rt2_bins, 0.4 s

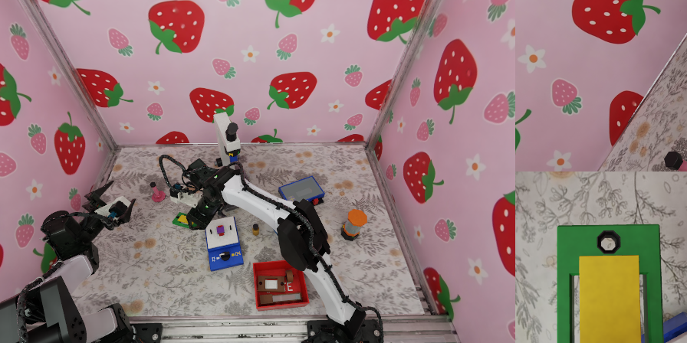R 294 123 125, -3 49 -87, 92 -33 -21, 46. L 344 340 211, 93 -38 -4, -26 -55 -80, 81. Camera -141 -67 884, 64 -1 -77, -2 -100 -1

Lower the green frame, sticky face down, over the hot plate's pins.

0 117 108 137 136 152 115 255 116 91 127 127 121 99 36
